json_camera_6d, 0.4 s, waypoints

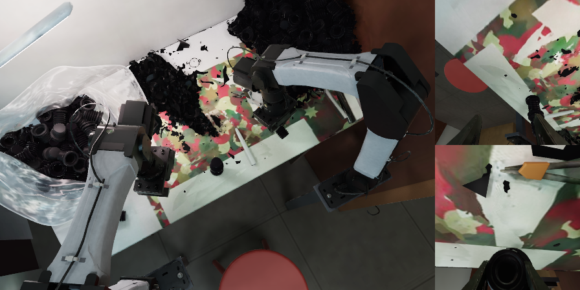R 169 -55 816, 23 48 85, 75 -64 16, 38. L -121 81 687, 21 35 91, 11 -94 33, 58. Camera 798, 0 -29 -96
{"right": {"position": [0.169, -0.055, 0.816], "rotation": [-0.620, -0.598, 0.507, 0.749, -0.643, 0.158], "gripper": 0.038}, "left": {"position": [-0.121, 0.081, 0.687], "rotation": [-0.972, -0.030, 0.234, 0.109, -0.936, 0.335], "gripper": 0.058}}

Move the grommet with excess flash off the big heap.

{"right": {"position": [0.170, -0.048, 0.823], "rotation": [-0.628, -0.576, 0.523, 0.745, -0.639, 0.190], "gripper": 0.034}, "left": {"position": [-0.121, 0.081, 0.687], "rotation": [-0.971, -0.025, 0.238, 0.107, -0.935, 0.338], "gripper": 0.058}}
